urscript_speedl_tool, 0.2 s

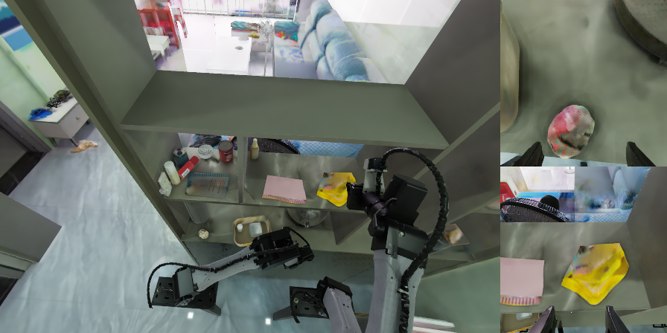R 334 510 334, 9 53 85, 100 -3 -9, 41. L 211 1078 350, 1 73 69, 100 -6 4, 67. Camera 1127, 2 79 62, 100 -3 0

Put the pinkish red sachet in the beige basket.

speedl(in_tool([0.000, 0.000, 0.000, 0.00, 0.00, 0.00]), a=5) # right
rq_move(144) # right
speedl(in_tool([0.000, 0.005, -0.002, 0.00, 0.00, 0.00]), a=5) # left
rq_move(73) # left
